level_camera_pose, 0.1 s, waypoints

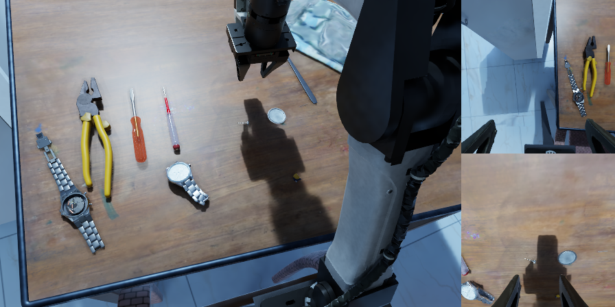R 94 452 397, 1 100 -2, 97 0 25, 42. L -351 241 145, -13 90 42, 95 0 30, 93. Camera 542, 11 89 45, 99 -12 0
R523613349501600498597500525042 L412560286487590542595500530093

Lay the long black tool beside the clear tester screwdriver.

R536611357500600500594500535042
